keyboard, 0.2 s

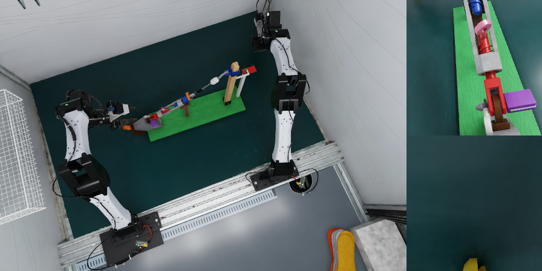R 254 1053 712, -14 87 48, 96 0 28, 16. L -269 932 321, 86 44 25, 21 15 -97, 41. Camera 1093, 0 97 25, 100 0 0

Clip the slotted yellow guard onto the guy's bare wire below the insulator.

R> a2 r16 s6 l1 x16 L> d18 r7 s22 q1 j5 x1
